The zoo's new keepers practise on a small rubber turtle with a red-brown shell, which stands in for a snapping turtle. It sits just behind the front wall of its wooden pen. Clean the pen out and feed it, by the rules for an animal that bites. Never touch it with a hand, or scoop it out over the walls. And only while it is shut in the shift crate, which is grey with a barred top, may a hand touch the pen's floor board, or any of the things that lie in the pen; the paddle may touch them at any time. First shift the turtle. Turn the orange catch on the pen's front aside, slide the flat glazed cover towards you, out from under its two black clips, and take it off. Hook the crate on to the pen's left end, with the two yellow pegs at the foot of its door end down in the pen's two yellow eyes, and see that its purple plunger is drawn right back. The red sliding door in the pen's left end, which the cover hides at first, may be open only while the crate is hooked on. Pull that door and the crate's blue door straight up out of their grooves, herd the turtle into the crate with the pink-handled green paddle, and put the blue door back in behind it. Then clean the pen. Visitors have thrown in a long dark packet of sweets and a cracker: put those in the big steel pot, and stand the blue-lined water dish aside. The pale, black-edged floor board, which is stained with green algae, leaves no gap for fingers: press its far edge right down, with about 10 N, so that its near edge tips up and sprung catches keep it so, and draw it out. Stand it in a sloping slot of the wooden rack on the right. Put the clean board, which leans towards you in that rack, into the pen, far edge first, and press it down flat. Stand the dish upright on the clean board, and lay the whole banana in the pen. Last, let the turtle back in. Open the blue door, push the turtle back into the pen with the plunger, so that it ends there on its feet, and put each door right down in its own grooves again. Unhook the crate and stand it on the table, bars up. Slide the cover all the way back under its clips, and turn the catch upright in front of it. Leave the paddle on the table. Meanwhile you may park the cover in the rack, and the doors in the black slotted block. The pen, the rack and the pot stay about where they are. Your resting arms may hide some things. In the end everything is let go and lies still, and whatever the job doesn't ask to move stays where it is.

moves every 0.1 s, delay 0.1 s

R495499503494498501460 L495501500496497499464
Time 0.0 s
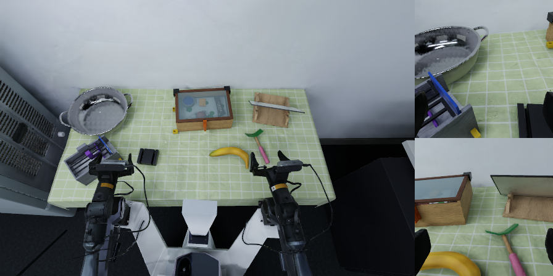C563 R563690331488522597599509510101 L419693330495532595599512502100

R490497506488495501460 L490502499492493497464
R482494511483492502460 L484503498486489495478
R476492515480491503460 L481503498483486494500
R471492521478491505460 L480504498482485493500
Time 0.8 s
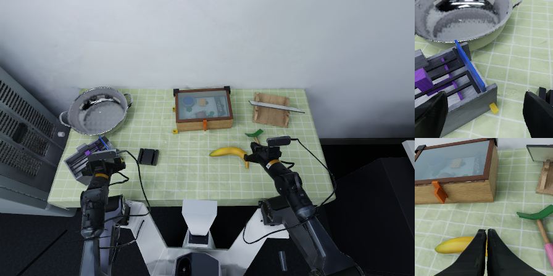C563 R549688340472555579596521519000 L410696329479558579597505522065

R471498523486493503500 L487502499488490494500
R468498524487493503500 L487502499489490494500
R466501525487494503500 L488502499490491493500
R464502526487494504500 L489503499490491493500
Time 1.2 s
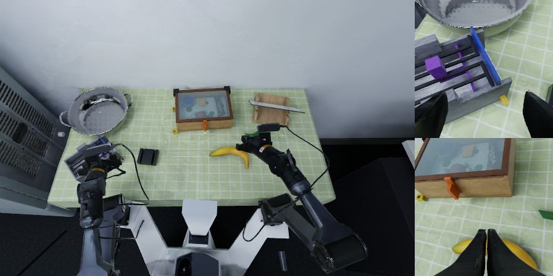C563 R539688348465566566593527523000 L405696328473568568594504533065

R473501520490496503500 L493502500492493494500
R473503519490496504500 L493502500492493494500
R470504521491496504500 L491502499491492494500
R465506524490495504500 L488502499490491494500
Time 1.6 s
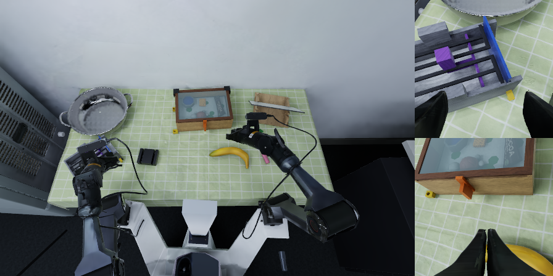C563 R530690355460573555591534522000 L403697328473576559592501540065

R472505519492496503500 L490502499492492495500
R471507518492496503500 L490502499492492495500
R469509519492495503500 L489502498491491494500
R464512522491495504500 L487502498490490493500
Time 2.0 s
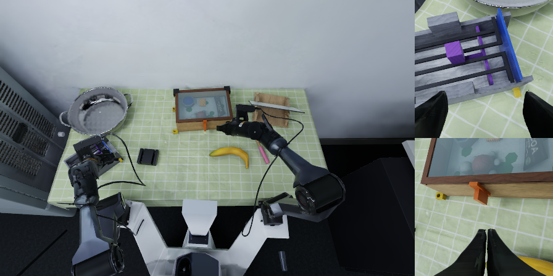C563 R520694362455576546589540521000 L400698327473582550588500548065

R472509517493496503500 L489502498492492494500
R471510515493496503500 L490503498492492494500
R470512515493496504500 L490503498492492494500
R469513515493496504500 L490502499492491493500
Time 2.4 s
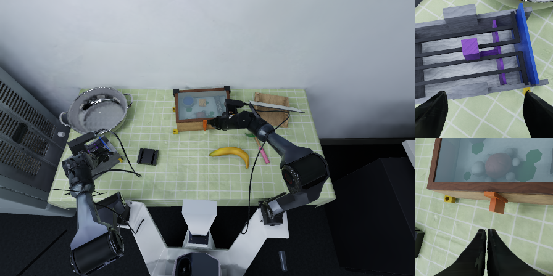C563 R510698368451578538587545521000 L396698327473588539583500555065

R473511513494496504500 L491502499493492494500
R481506509496497502500 L494502499495494496500
R485505507497497502500 L495502499496495496500
R486505505498498502500 L495501499496495496500
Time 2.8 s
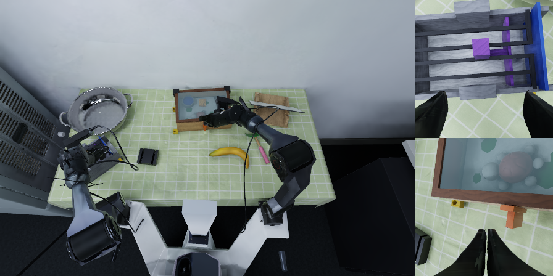C563 R504702372448579532585549520000 L394699327475591533579500561065

R487505505498498502500 L495501499496496497500
R488504504498498502500 L496501500497496497500
R489502504499498501500 L496501500497497498500
R490501503499498501500 L496501500498497498500
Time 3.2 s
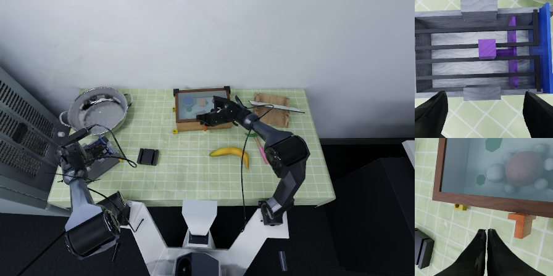C563 R500704374446579529584550519000 L392699327476593529577500563065

R491501503498498501500 L497501499498497498500
R491502503498498502500 L497501499497497498500
R493502502 L497501499497497498500
R495500501 L498500500498498498500
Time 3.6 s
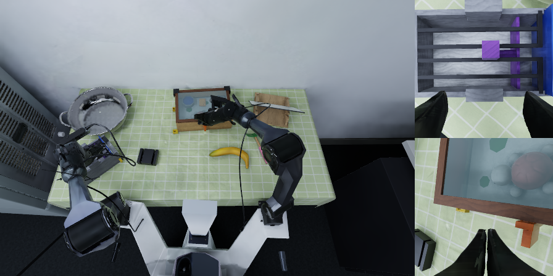C563 R498706375445579527583552519000 L392699327477593527576499565065

R497498500
R497497500
R498497500
R498497500
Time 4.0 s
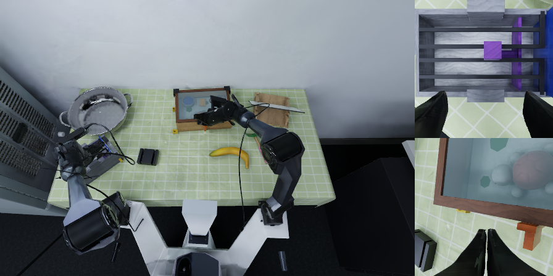C563 R497706375445579527583552519000 L391699326477594526575500566065

R498498500
hold
hold
hold
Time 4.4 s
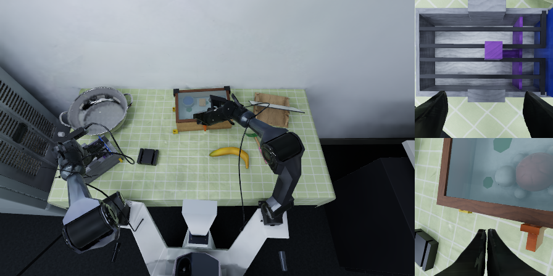C563 R497705375444578527583552520000 L391699326478594526575500566065

hold
R500512499
R501525499
R503529500
R505527501
R508517503
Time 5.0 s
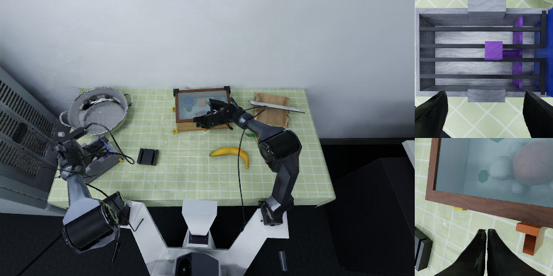C563 R496713374443578525582553521000 L391699326478594526575500566065

R512509504
R517505504
R521504505501503498500
R522503504 L499509500
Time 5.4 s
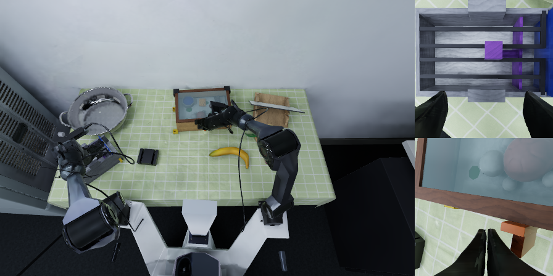C563 R499715374443578525582553521000 L391699326478594526575500566065

R520500503 L499516500
R519501503 L499518500
R519503503 L499517501500499499500
R519504503 L499514501
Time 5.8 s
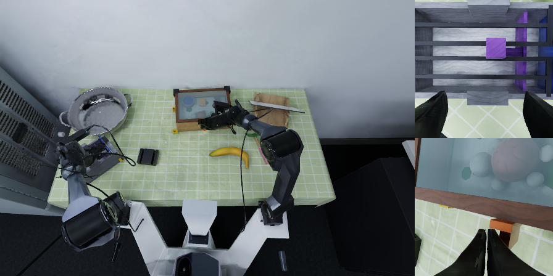C563 R502714374443578526582553522000 L391703326478594525575500566065

R518504503 L500513501
R518504503 L500512501
R515504503 L500509501
R514505503 L501509501
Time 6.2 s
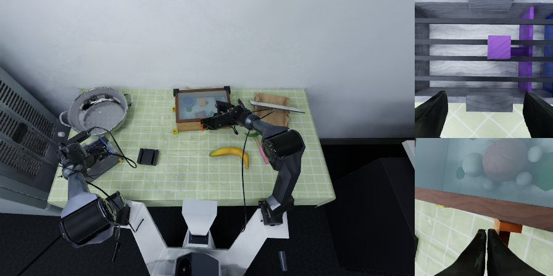C563 R504715375443578526582553522000 L391707326479595524575500566065

R512507502 L501509501
R513508502 L501510501
R513508502 L501508501
R512507502 L501505501
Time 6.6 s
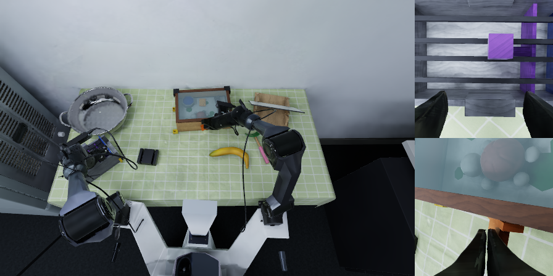C563 R505715375442577526582553522000 L391709326479595524575500566065

R512507502499502498500 L501503500
R511507502499502498500 L501503500
R511507502500502498500 L501503500
R509506502 L501503500
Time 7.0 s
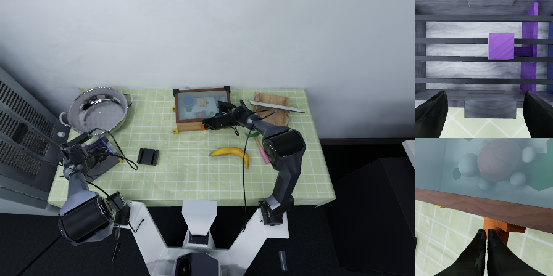C563 R506715375443578526582553521000 L391709326478595524575500566065

R507505501
R504503501
R501502500
hold
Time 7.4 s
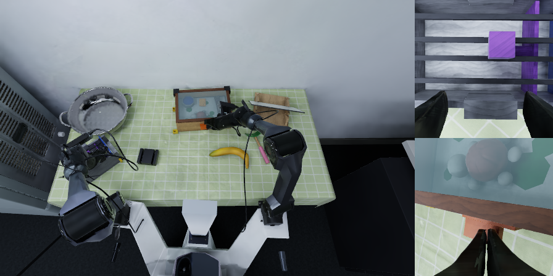C563 R508716375444578527583552520000 L391710326478594525575500566065

hold
R498500499
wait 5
R498486499
R498472500
R498468500 L500500500500500500460
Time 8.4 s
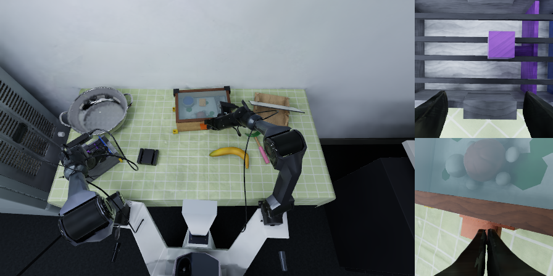C563 R509716376446579527584551520000 L391710326478594525575499567065

R496467500 L500500500500500500460
R496473500500500502500 L500500500500500500469
R496478499 L500500500500500500480
R495480500499502503536 L500500500500500500480
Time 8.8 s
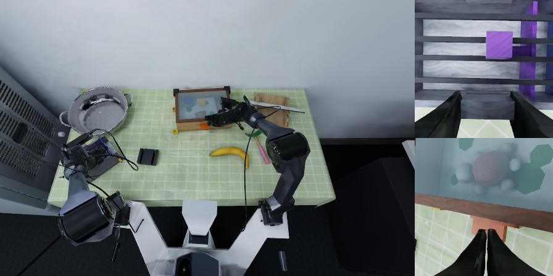C563 R509710376446580527584550519000 L391710326479594525575499567040

R495480500498504503536 L500500500500500500480
R494482501495509504525 L500486500
R494485501493513505506 L500473500
R494488501490517506500 L503469502500502500490
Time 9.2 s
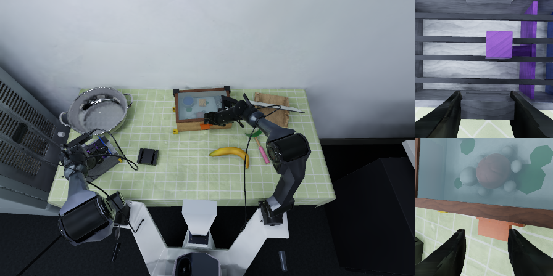C563 R509708376447580527585552509035 L391709325480595522574500567040

R493490502489519506500 L505467506502503502490
R493489504489521507500 L513472513504506503490
R493490505489522506500 L522478517504508503490
R494491505491520506500 L530483519504510503490
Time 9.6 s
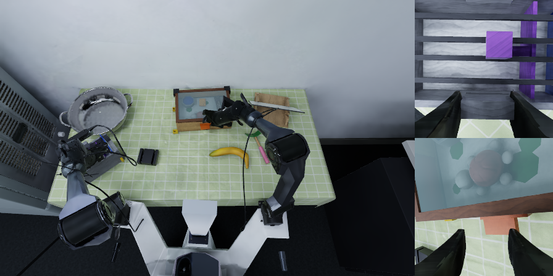C563 R507707376449582528581556483035 L397703327483596522577499563040

R495492506492518505500 L534484520504511503490
R495493506493516505500 L536484521504511503490
R496493505495511504500 L523484517505507503490
R496493505496510503500 L523485517505507503490
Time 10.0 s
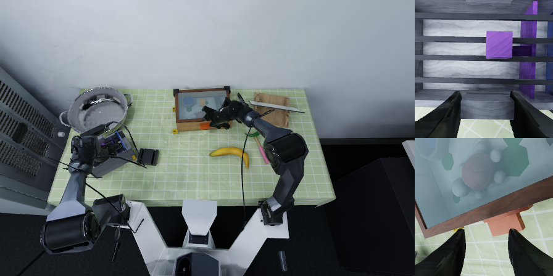C563 R506708376452583528575556464035 L409702332486596524585499553040

R495493505495511504500 L528486519504509502490
R495493505494513504500 L535486522504511502490
R495493504495511504500 L526487518504509502490
R496493504495511503500 L526488520504509502490
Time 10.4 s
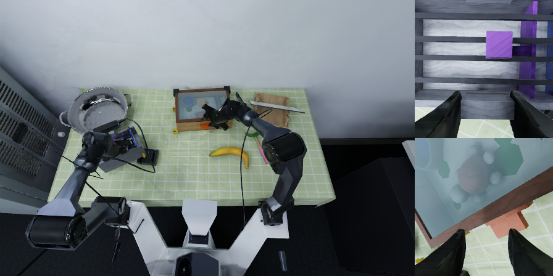C563 R506708377453583529568555452035 L419700336488596526590499544040

R495493504494512504500 L529488522503510502490
R495493504493513504500 L535488526503511501490
R496493502495510503500 L526488521504508501490
R496494501494510503500 L523488526504509501490
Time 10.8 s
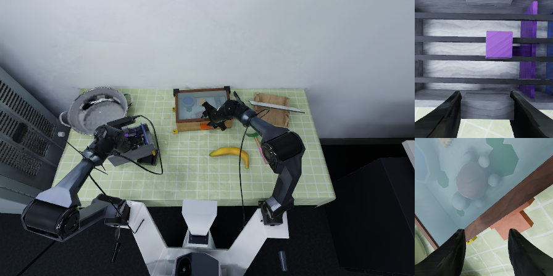C563 R505708378455584530560553440035 L429700341490596527594500535040

R495495501493512504500 L523488533503510501490
R495495501492514504500 L527488540504512501490
R495495501491515504500 L525488545504513500490
R495495501491515504500 L521488548504512500490
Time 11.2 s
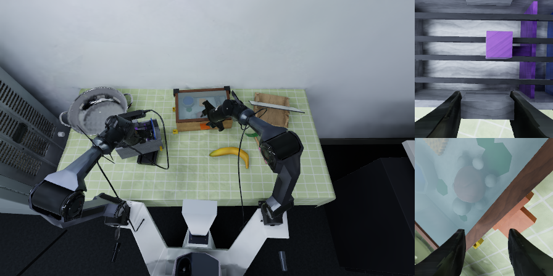C563 R504708379457585530549550429035 L436699350492596526596501526040

R495495501491514504500 L518488548503511499490
R495495501490515505500 L515488549503511499490
R495495501490516505500 L512489547503510499490
R496495500491514504500 L509489541503508499490
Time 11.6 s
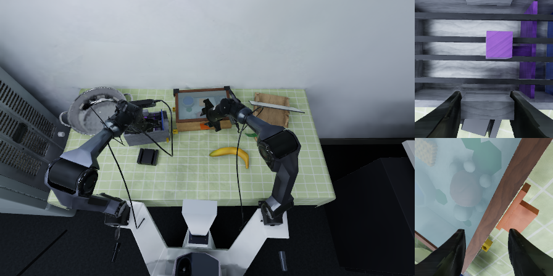C563 R503709380458586529535544417035 L441700364495597525599501515040

R496495500491515504500 L508491533503506499490
R496495500491514504500 L507493527503505499490
R496495500492514504500 L505494522503504499490
R497495500494510503500 L503492516503503500490
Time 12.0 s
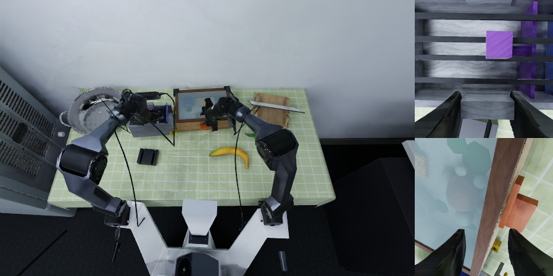C563 R503709380460587527519537409035 L444701372497597525600500510040

R497495500495507502500 L503492514504502500490
R497494500496505501500 L503492514504501499490
R497494500496505501500 L504493514504501499490
R497494499497505502500 L504493515505501499490
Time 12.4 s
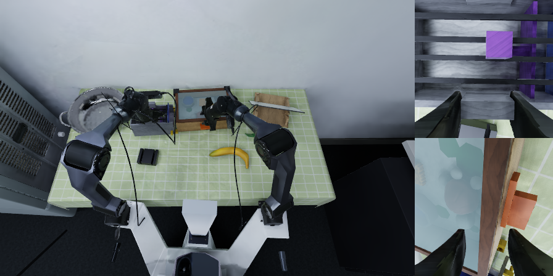C563 R502709380461588527513534407035 L444703374497597523600501509040

R498494499497505502500 L504493515505501499490
R498494499497505502500 L505493516506501499490
R498494499497504501500 L504490514506501499490
R498494499498502501500 L504488512506501499490
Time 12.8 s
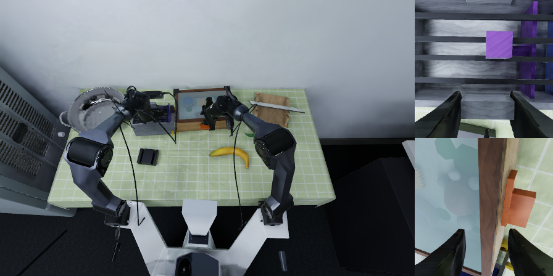C563 R502709381461588526508532405035 L445705375497597522600501509040

R498494499 L503486511506501499490
R498494499 L503486511506501499490
R498494499 L503486512506501499490
R498495499 L503486511506501499490
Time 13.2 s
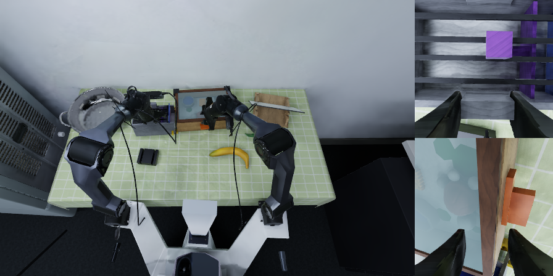C563 R502709380461589526508531405035 L445705375497597522600501509040

R498496499 L503487511506500499490
R499497499 L503488509506500499490
L502490508505499499490
L501492507505499499490
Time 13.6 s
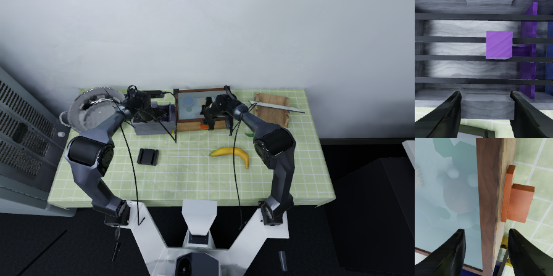C563 R502708380461589525508530405035 L446703378498596526600499509040

L499497500
L498501496
L498503495
L498503495
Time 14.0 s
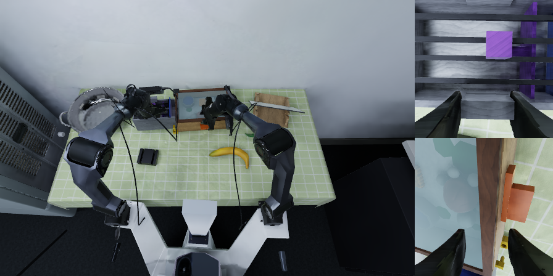C563 R502708380461589525508530405035 L446701379499596529600499509040

L499503495
L499503495
L499503496
L499502497
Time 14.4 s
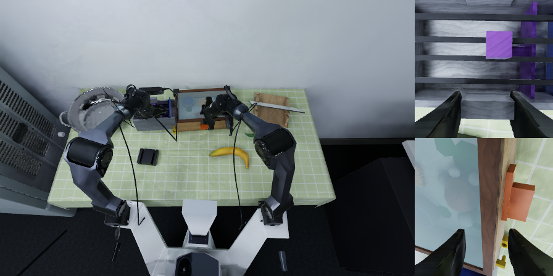C563 R501708380461588526508531405035 L446702379498596529600499509040

L499501498
hold
hold
hold
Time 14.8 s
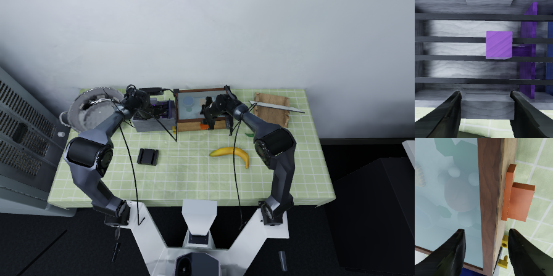C563 R501708380461588526508531405035 L446702378498596528600499509040

hold
L500503501
L501505501
L502506502
L502507503502500500490
L502506504
L503505504
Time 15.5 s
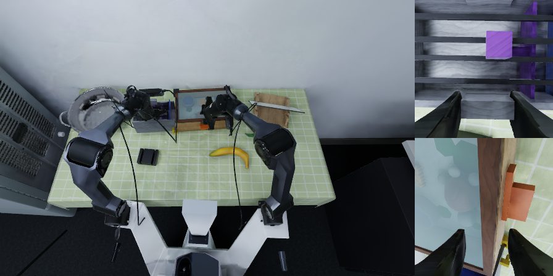C563 R501708380461588526508531405035 L445704377498596528600500509040

L502502504
L502502504
L502502504
L502502503
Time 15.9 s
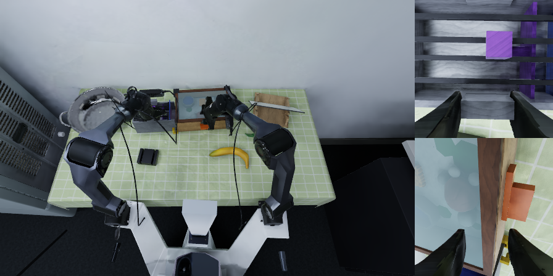C563 R501708380461588526508531405035 L446704378498596528600500509040

L502502503
L501502502
L501502503
L500501505
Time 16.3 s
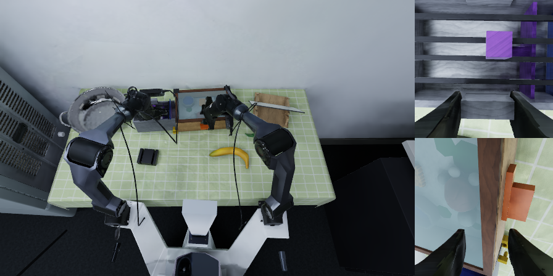C563 R501708380461588526508531405035 L446704378498596529600499509040

L500500506
L500497508
L500497506
L500497504
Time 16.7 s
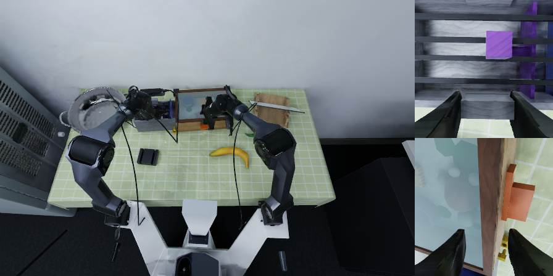C563 R501708380461588526508531405035 L446705380498596529600500509040

L500497503
L501497503
L501498502
L501498502
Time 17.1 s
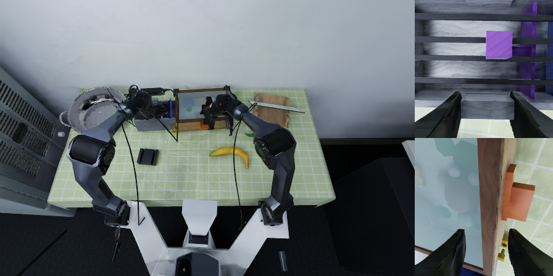C563 R501708380461588526508531405035 L446704380497596529600500509040

L501499501
hold
L501501499502500500490
L501503498
L501505497504500500490
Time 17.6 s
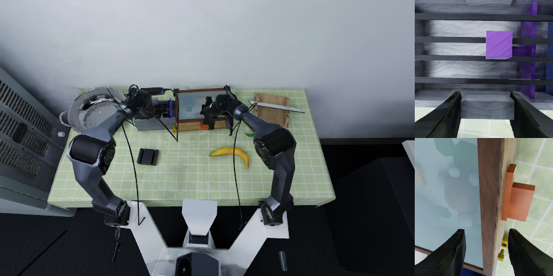C563 R501708380461588526508531405035 L446705381497596529600500509040

L501505496504500500490
L500506496504500500490
L500506496
L500507496
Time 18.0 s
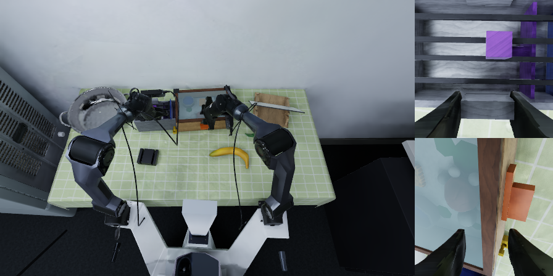C563 R501708380461588526508531405035 L446707380498595533600499509040

L500507497
L500509497
L500510497
L501510497
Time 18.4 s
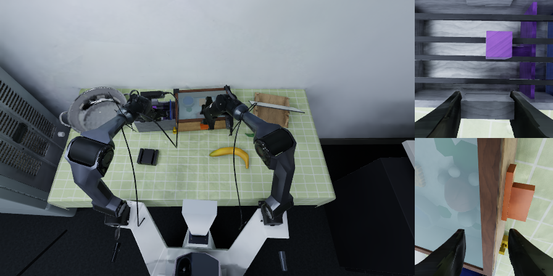C563 R501708380461588526508531405035 L446708380498594534600499509040

L501509498
L500508498
L501508498
L501508498
L500508498
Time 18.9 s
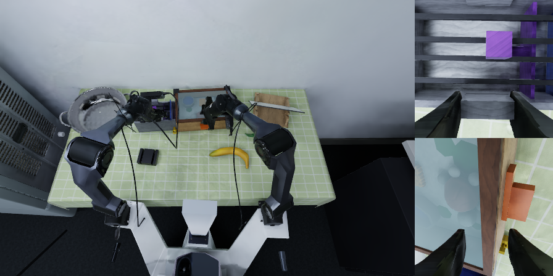C563 R501708380461588526508531405035 L446708380498594534600499509040

L500508498
L500506498
L500502499
L500501499
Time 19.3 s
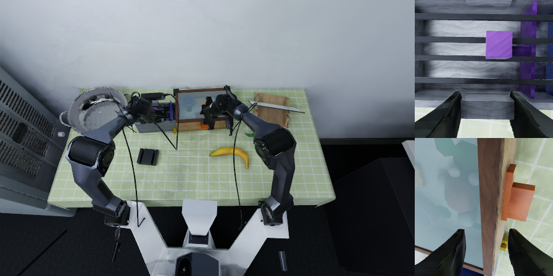C563 R501708380461588526508531405035 L446710379498594534600499509040

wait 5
R500506500
R501512500500501499500
R502517501
R501519502500501499500
R500515502
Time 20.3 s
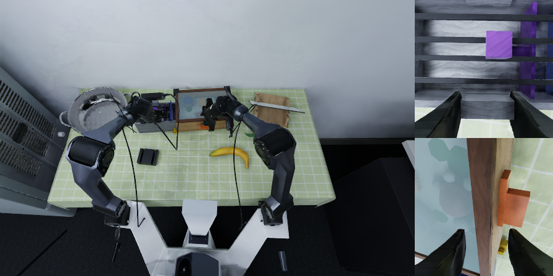C563 R502711380462589525507530405035 L446710379498594534600499509040

R500510502
R499506502
R499506501
R500506501
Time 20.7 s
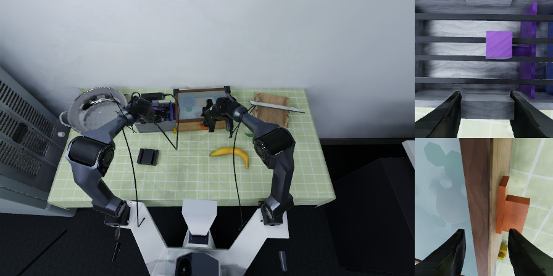C563 R502712380462589526506530405035 L446710379498594534600499509040

R499506501
R500506501
R500506500
R501505492
R501505485
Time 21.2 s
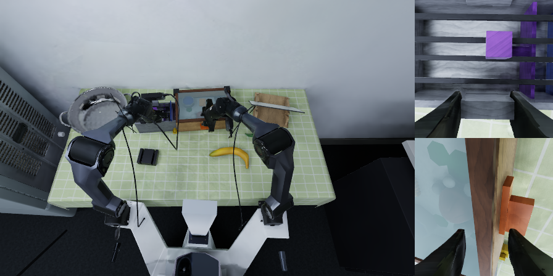C563 R502712381462588527507532405036 L446710379498594534600499509040

R502505478
R503505472497500499500
R503505470496500499500
R503504470496500499500
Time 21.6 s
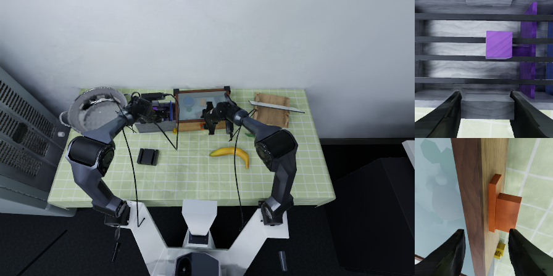C563 R502712376462587529506534406036 L446710379498594534600499509040

R503504469496500499500
R503504469496500499500
R503491478496500499500
R502479486496500499500
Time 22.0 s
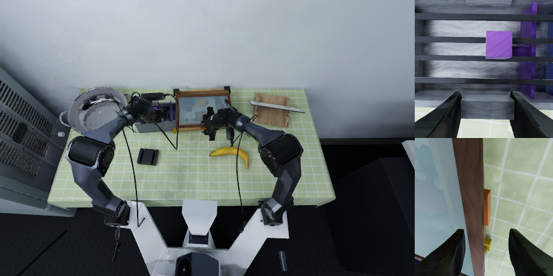C563 R503712369461588528506533406036 L446710379498594534600499509040

R502476492497499499500
R501475497
R501480499504501504500
R500484500508502507500
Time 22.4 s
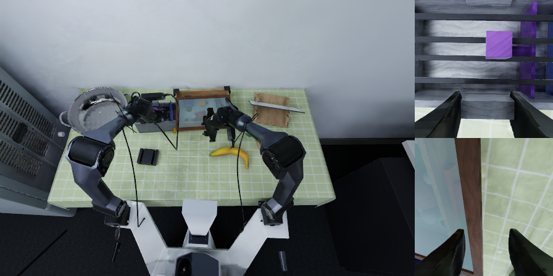C563 R503708366462589524507529405036 L446710379498594534600499509040

R500487498514504511500
R499489498519505514500
R499489499523507513500
R499488500526507511500
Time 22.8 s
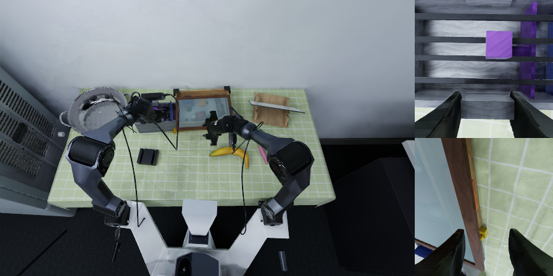C563 R504709364455580539499543410036 L446710379498594534600499509040

R499487500527508506489
R501487501528508503489
R502487501527508498494 L500500499500500500522
R502487501527508494500 L500500499500500500522
